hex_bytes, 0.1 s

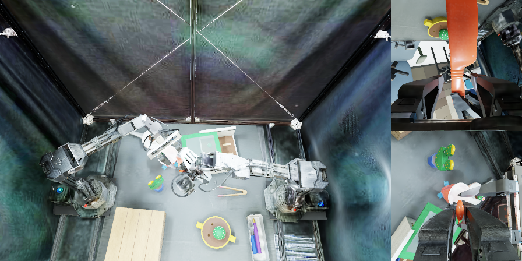R -41 895 266, -58 80 11, -62 -53 58, 4. L -52 920 294, 60 53 -59, 79 -31 53, 41. Camera 1220, 2 90 43, 100 -2 0

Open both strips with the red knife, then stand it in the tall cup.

800800800800800800FFF80A7F575C7F280F81C5C0
